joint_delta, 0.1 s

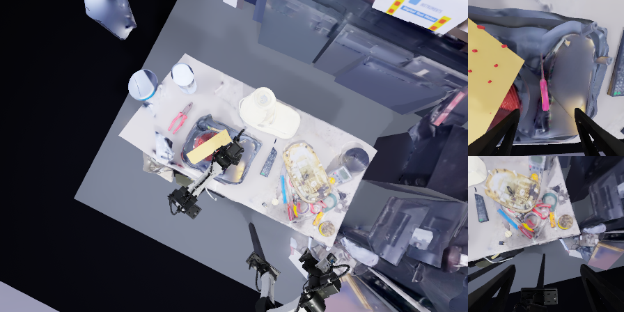R joints -14 77 99 -83 -6 -11, 278 -357 325, 50 -2 -87, -2 -100 1, 94. L joints -6 111 93 -59 -1 -19, 419 271 122, 23 0 -97, 23 -97 6, 80. Camera 378 219 1416, 3 3 -100, 62 -78 0

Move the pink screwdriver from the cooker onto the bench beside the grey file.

L488517479508471473501
